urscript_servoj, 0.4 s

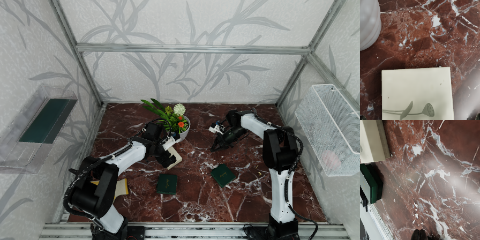R joints 13 130 99 -67 -46 -12, 365 -98 67, -27 68 -68, 24 -64 -73, 0. L joints -21 93 56 -24 17 29, 334 122 84, 32 -44 -84, -82 -58 -1, 95. Camera -114 75 885, 63 -1 -77, 0 -100 1
servoj([0.2189, 2.2696, 1.7293, -1.1759, -0.8002, -0.2098]) # right
rq_move(255) # right
servoj([-0.3592, 1.6234, 0.9762, -0.4188, 0.2915, 0.5118]) # left
rq_move(1) # left

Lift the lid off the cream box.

servoj([0.2184, 2.2885, 1.7255, -1.1806, -0.8410, -0.2193]) # right
servoj([-0.3668, 1.6642, 0.9558, -0.3150, 0.2573, 0.4745]) # left
